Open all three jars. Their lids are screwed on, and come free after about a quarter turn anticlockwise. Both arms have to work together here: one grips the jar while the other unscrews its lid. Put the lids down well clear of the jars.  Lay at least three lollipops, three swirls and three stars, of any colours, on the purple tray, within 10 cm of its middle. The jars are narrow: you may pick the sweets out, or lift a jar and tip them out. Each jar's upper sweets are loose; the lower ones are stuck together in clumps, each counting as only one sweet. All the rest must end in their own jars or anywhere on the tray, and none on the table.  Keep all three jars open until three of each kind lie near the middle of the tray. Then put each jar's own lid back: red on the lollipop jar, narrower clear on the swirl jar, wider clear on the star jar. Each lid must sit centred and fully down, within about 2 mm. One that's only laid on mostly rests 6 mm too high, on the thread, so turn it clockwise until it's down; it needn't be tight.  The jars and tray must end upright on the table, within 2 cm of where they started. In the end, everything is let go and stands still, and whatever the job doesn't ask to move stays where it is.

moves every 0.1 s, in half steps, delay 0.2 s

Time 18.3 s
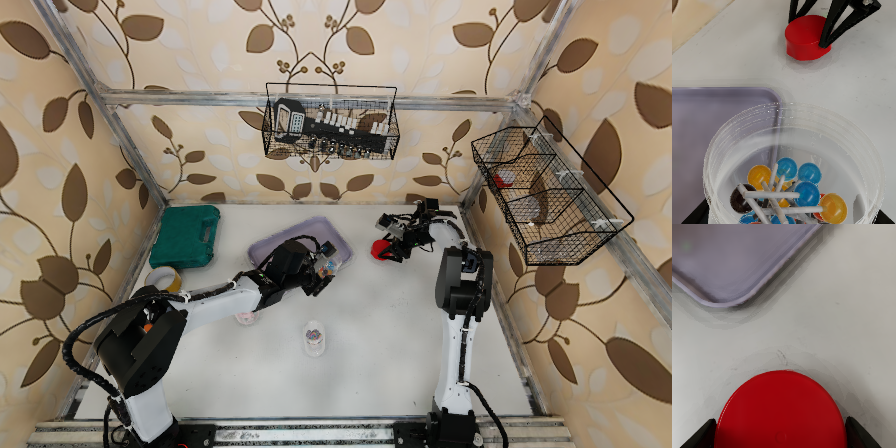C550 R543706394431570518531506595068 L495688364552561560563520425073

R516520521507506492490 L359444582537400543490
R515514524507506492526 L359472578533404545490
R515514524508506491526 L351510571525406551490
R511484512505502494519 L372544556502438563490
R506454498502498496500 L387554549481468572490
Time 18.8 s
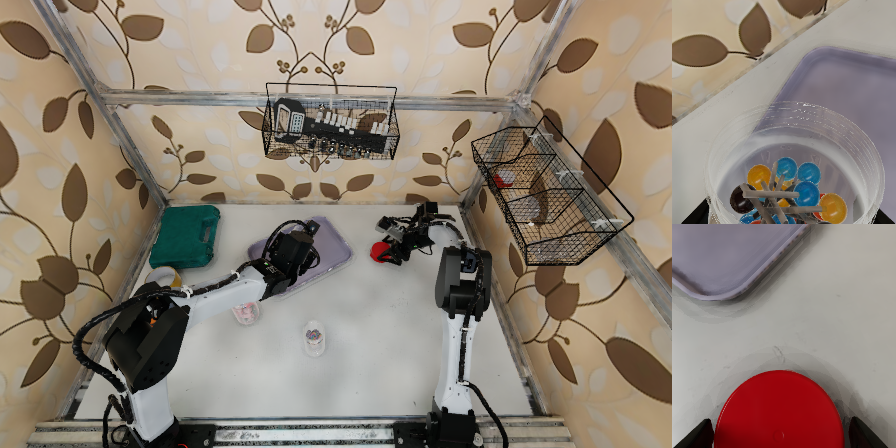C550 R543709394430569519532506595083 L473682380495554584583549473073

R510436503506498498500 L418538531465500571490
R516418515515500496500 L445522516459520568490
R518426521518500497500 L466512508455534566490
R514434519518500497500 L480516510452542563490
R510438520518500497500 L486522521455546563490
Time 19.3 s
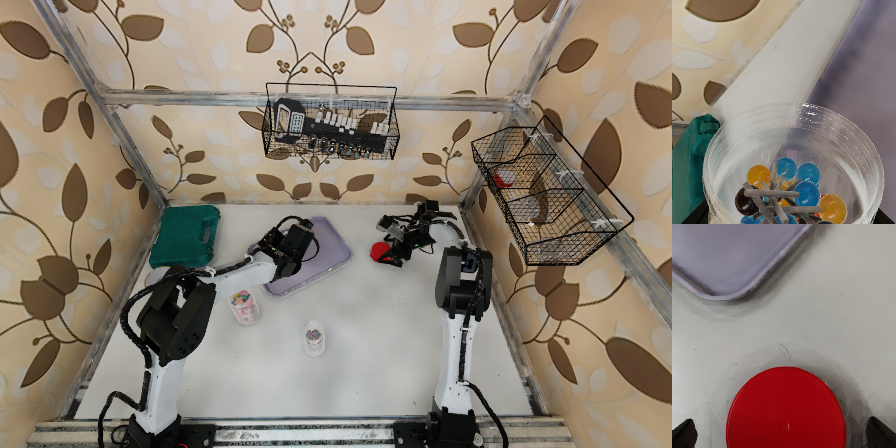C550 R544707393431570517532509594092 L459691388467556576563573473073

R506442518518500497500 L484528529458546564490
R504444519518500497500 L486548528456556578490
R506444521518500497500 L489564526454564589490
R504450519518500497500 L494558519457560582490
R504466515512500496500 L500542520463552570490
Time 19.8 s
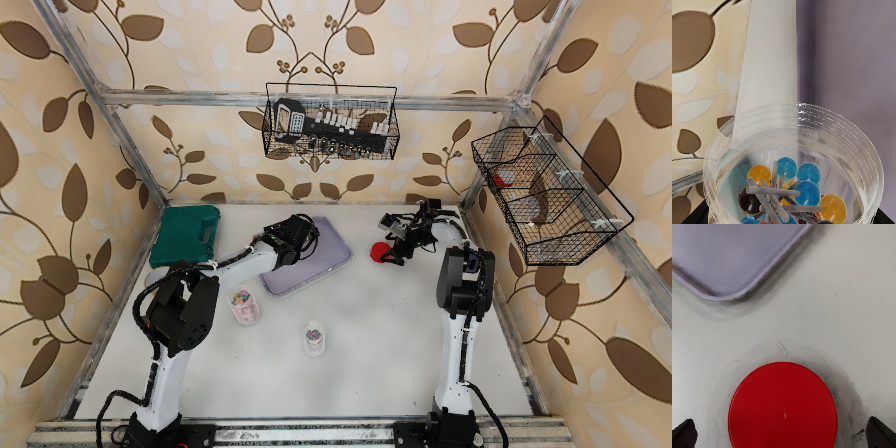C550 R545705393431570518532508594092 L458694393468562571522578442073

R503488508506500498500 L501510522485524534490
R502506503 L497492520505498504490
R503512500 L484490499518470474490
R503512500 L474492485524450455490
R503512500 L470476477526444448490
